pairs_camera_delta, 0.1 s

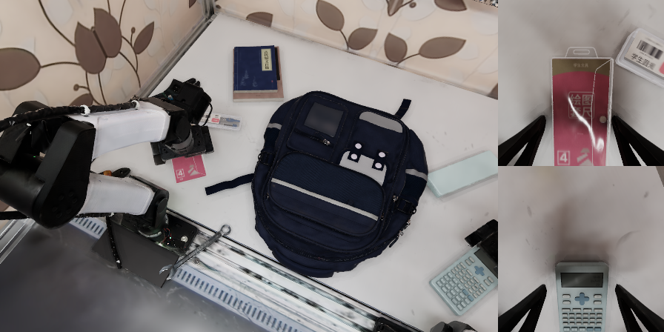R 502 198 657, 23 36 91, 51 75 -42, 93. L -165 -40 816, -12 16 98, 96 -24 15, 92. Camera 706, 0 -49 -87

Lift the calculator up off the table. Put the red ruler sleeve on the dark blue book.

R: position x=-6 y=+15 z=+14 rotation rx=-1.4 ry=-1.7 rz=+0.4 | L: position x=+2 y=-3 z=+2 rotation rx=+0.9 ry=+0.5 rz=-0.3 grip=+1
